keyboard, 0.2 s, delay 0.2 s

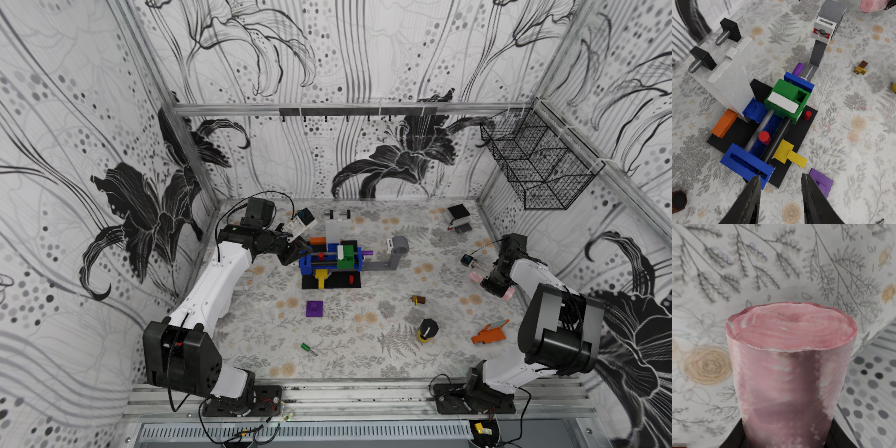R 503 832 444, 24 93 28, 60 -37 71, 41. L -91 658 466, 61 70 36, 51 0 -86, 29. Camera 895, 0 77 64, 100 1 0

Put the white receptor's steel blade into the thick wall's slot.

R> f4 x41
